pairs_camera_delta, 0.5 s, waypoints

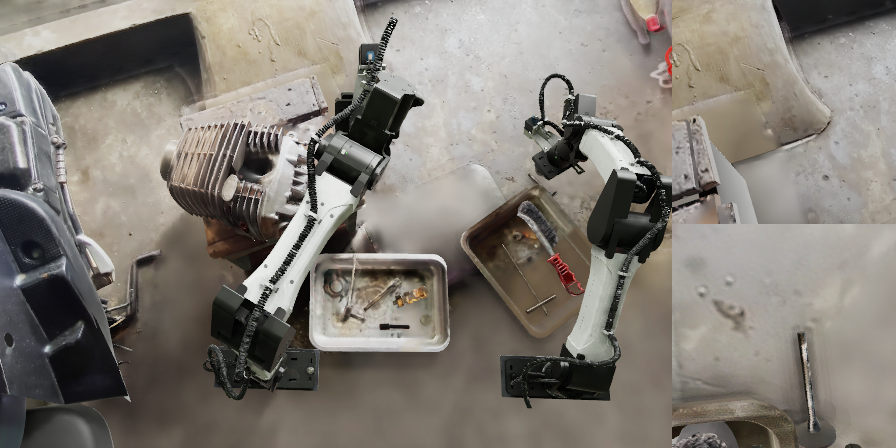R 520 -140 1176, 5 17 98, 86 -51 4, 32. L 51 -216 806, 2 -62 78, 100 0 -2, 36. Camera 880, -2 -22 -97

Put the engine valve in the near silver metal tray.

R: position x=+28 y=+15 z=+20 rotation rx=-3.2 ry=-3.3 rz=-4.9 grip=-1 | L: position x=+0 y=+0 z=+0 grip=-1
